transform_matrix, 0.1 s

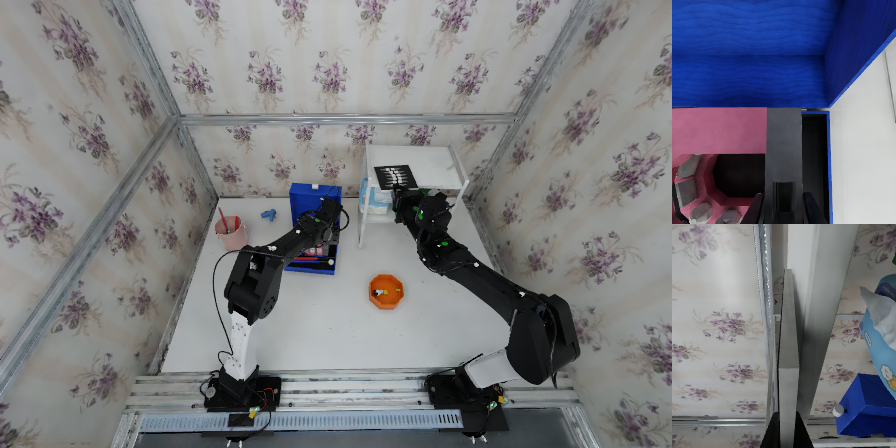R 459 -127 339, 97 24 -2, -2 -1 -100, 6. L 474 82 95, 57 -6 -82, -10 -99 0, 21. Camera -119 65 882, 63 -2 -77, -1 -100 1
right matrix: 0.242 -0.022 0.970 0.459 -0.970 -0.007 0.242 -0.127 0.001 -1.000 -0.023 0.339; gripper: 0.006
left matrix: 0.818 -0.105 0.566 0.474 -0.085 -0.994 -0.061 0.082 0.569 0.002 -0.822 0.095; gripper: 0.021

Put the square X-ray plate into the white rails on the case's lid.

right matrix: 0.242 -0.023 0.970 0.438 -0.970 -0.007 0.242 -0.127 0.001 -1.000 -0.024 0.348; gripper: 0.000
left matrix: 0.819 -0.105 0.564 0.474 -0.085 -0.994 -0.062 0.082 0.567 0.003 -0.824 0.085; gripper: 0.000
